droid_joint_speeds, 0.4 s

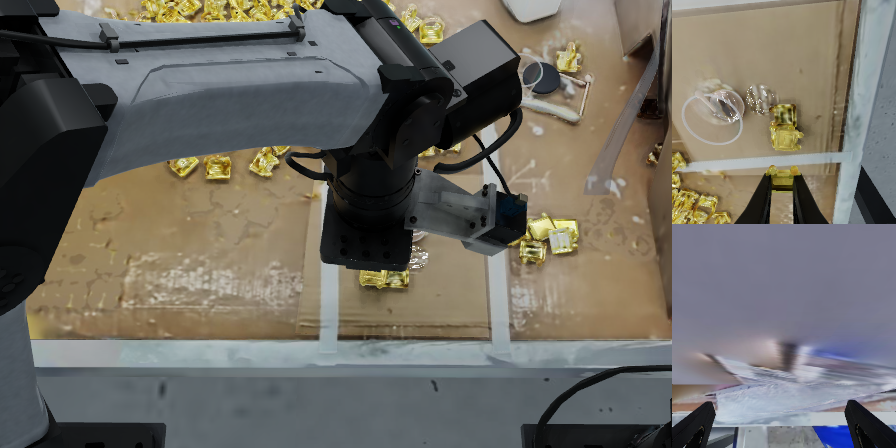R joints -97 93 82 -87 -55 -103, 105 -529 240, 83 -2 -56, -1 -100 4, 94. L joints -56 105 71 -56 0 40, 180 -20 58, 0 1 -100, -99 12 0, 17. Camera -114 0 721, 43 1 -90, 1 -100 -1

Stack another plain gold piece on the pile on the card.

[0.00, 0.00, 0.00, 0.00, 0.00, 0.00, 0.00, 0.00, 0.02, -0.07, 0.10, 0.00, 0.01, 0.89]
